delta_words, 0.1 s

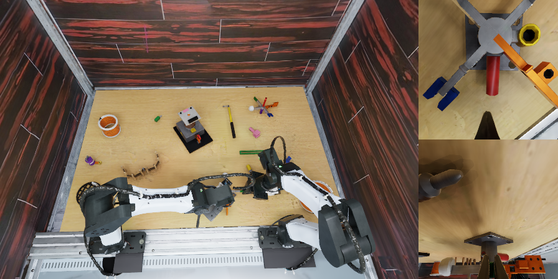R 154 891 281, -51 86 -1, 1 0 -100, 6. L 20 894 227, 17 96 20, 71 2 -71, 0. Camera 936, 1 86 50, 100 -1 0

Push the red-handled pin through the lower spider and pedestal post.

R right 0 close 6 L left 16 down 2 near 10 tipnear 2 ccw 1 tipleft 2
